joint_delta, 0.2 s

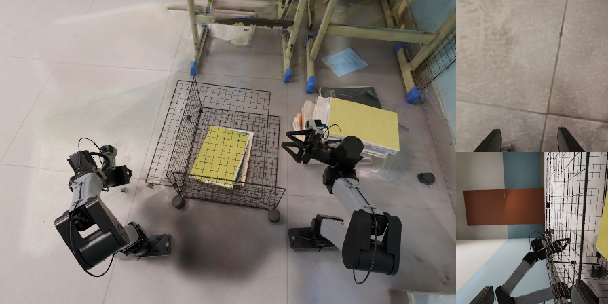R joints -11 64 22 45 -75 94, 271 -195 255, 44 90 1, -2 2 -100, 65. L joints 33 75 36 -31 23 21, 257 393 68, 49 -16 -86, 6 -97 21, 47. Camera -128 19 960, 46 -3 -89, -5 -100 0

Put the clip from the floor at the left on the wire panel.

R500500500500500500499 L525465492421406657499
